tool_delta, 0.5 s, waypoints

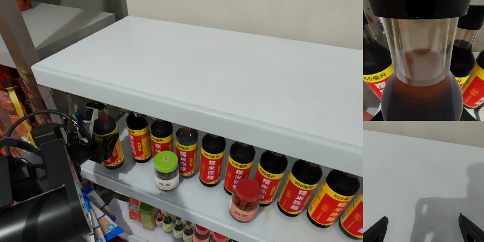R 375 219 349, 14 52 84, 99 -1 -16, 92. L -219 485 525, 38 22 90, 92 -1 -38, 64. Camera 638, 0 64 77, 100 0 0

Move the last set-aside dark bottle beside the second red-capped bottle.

R500500500500500500500 L542492566490509508459
